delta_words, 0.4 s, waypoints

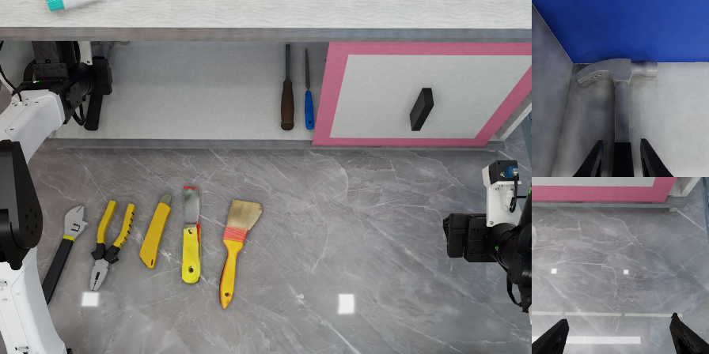R 337 758 262, 0 82 57, 100 0 0, 92. L -344 799 608, 1 67 75, 100 0 -1, 34. Camera 879, -1 91 42, 100 1 0

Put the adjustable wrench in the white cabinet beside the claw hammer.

R right 0 open 1 L right 1 down 3 near 11 tipnear 2 close 1
